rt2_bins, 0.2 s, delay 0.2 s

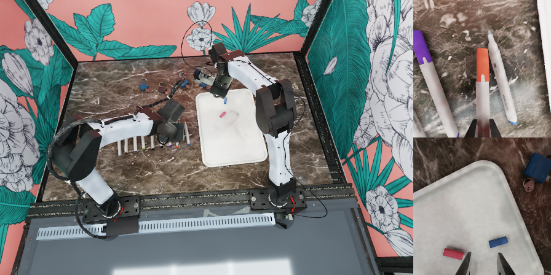R 433 -114 90, 22 17 -96, 89 -43 13, 25. L 265 60 41, 27 -20 -94, -14 -98 17, 11. Camera -193 -45 888, 47 -1 -88, -6 -100 -2

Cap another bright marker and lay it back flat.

0 135 121 121 121 139 101 181 130 128 122 135 118 143 255
